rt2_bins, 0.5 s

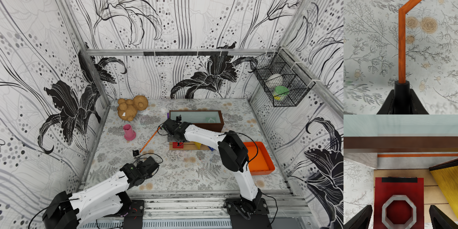R 368 21 77, 50 -4 -87, -5 -100 2, 82. L 162 224 65, 46 8 -88, 27 -96 5, 17. Camera -146 69 908, 64 -1 -77, -2 -100 0

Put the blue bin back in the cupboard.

0 106 113 170 141 110 177 19 112 125 119 118 119 104 255
